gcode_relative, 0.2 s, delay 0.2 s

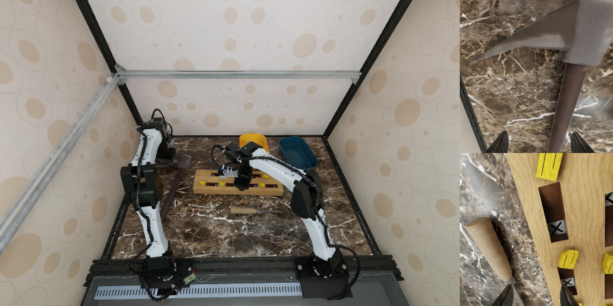R 320 -2 116, 2 2 -100, 96 -28 2, 43. L 436 366 143, 10 10 -99, -10 -99 -11, 55. Camera -127 72 886, 64 -2 -77, -2 -100 1

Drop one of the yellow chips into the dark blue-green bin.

T1 G91 G1 X6.3 Y0.7 Z0.8 A-0.1 B0.1 C-1.7 S42.3
T2 G91 G1 X-0.7 Y4.0 Z1.2 A0.0 B0.0 C0.2 S56.1
